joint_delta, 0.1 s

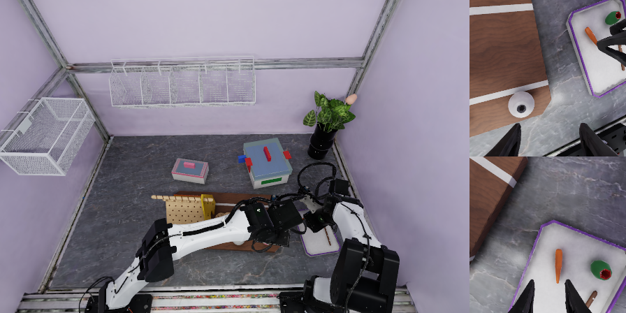R joints -17 78 45 -45 -16 -46, 256 -336 50, 28 20 -94, 49 -87 -4, 31. L joints -73 132 123 -59 -8 -58, 184 -201 101, 24 -31 -92, -26 -93 25, 58. Camera -118 -63 881, 64 -1 -77, -2 -100 -1

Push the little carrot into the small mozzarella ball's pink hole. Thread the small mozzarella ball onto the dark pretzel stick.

R496496502511518507501 L510498478475471495501
